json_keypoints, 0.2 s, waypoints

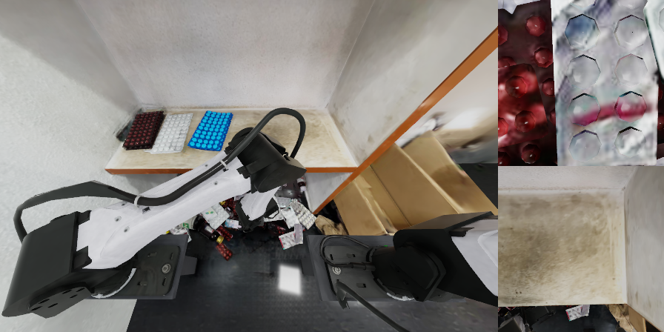R 281 -175 690, 49 -1 -87, 0 -100 1, 43. L 194 -1 19, 30 0 -95, -1 -100 0, 3. Camera 1 1 688, 58 1 -81, 0 -100 -1
{"right": {"points": [221.9, -173.5, 794.3, 281.3, -143.7, 689.6, 281.2, -206.5, 690.5]}, "left": {"points": [157.7, -1.4, 133.3, 193.8, -13.1, 18.9, 194.0, 10.1, 19.0]}}

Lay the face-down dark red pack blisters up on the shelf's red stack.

{"right": {"points": [221.1, -174.2, 794.0, 281.1, -144.5, 689.6, 280.9, -206.7, 690.4]}, "left": {"points": [155.0, 2.1, 130.9, 193.5, -8.6, 17.1, 193.5, 15.2, 17.4]}}
